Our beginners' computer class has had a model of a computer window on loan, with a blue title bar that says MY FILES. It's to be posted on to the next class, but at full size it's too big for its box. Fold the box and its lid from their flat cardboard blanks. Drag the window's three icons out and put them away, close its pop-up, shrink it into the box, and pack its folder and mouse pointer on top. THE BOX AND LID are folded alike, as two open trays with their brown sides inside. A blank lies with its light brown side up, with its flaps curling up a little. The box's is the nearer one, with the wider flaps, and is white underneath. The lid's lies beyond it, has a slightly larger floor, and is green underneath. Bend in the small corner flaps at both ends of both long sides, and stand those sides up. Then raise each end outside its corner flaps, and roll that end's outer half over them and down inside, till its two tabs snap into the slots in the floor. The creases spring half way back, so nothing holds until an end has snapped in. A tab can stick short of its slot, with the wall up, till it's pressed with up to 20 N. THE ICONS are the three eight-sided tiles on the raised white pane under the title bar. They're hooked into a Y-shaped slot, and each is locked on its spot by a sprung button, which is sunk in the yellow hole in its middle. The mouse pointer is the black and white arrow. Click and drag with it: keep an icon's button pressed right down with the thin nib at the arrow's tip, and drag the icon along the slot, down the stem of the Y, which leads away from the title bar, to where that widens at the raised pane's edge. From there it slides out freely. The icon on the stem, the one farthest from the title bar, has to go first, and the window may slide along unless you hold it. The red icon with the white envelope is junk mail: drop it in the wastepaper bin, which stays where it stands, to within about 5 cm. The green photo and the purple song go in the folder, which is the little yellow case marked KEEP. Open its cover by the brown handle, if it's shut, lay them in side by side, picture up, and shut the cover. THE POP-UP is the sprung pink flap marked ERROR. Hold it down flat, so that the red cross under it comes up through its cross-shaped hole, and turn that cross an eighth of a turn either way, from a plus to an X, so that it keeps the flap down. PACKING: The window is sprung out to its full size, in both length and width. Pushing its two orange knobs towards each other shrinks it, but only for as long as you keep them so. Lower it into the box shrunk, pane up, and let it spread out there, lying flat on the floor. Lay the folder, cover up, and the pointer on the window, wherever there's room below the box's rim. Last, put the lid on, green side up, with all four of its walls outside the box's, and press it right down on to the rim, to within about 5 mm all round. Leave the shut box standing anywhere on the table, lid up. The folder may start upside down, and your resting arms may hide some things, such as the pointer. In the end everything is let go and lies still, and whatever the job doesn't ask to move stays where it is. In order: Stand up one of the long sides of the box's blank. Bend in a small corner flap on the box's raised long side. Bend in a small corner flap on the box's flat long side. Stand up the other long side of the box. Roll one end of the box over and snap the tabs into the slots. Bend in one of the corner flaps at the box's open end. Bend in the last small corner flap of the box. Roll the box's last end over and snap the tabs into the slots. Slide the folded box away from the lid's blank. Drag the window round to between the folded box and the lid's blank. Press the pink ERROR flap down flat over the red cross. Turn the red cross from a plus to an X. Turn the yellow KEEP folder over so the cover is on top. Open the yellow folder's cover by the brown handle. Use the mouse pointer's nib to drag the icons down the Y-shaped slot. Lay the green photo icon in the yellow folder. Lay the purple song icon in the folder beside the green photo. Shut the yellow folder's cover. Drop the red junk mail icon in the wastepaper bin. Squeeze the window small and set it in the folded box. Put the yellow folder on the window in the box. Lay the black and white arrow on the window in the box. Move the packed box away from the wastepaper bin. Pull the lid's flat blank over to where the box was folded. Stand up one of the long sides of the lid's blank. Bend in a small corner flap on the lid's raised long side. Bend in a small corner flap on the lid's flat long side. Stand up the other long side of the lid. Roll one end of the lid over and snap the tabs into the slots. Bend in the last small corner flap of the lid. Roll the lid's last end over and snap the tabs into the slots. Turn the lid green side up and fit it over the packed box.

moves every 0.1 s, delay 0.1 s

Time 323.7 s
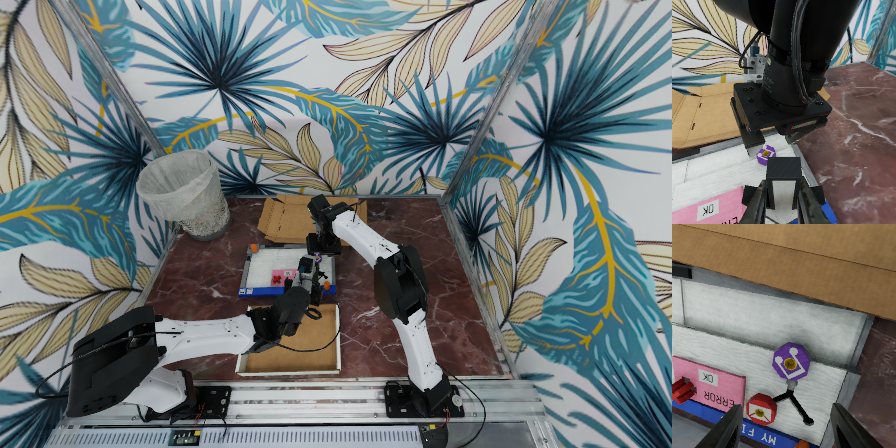C552 R486681361479597512597519517065 L487659338528527592595503470020

R506511513511515483500 L501497495501499495500
R515507506505511489500 L502496496501499495500
R516503508504508492500 L502496496501499495500
R512503506503506494500 L502496496501499496500
R508502505503505496500 L502497496500499496500
